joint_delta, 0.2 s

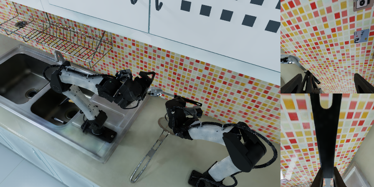R joints 69 78 37 21 52 107, 254 -28 193, 95 24 -22, -21 -5 -98, 17. L joints -84 55 54 -27 -72 -103, 182 104 322, 98 -17 -14, 9 -26 96, 88. Camera -441 -187 994, 59 32 -74, 48 -88 0

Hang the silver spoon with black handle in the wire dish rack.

R500467521560507496483 L500500500500500500499
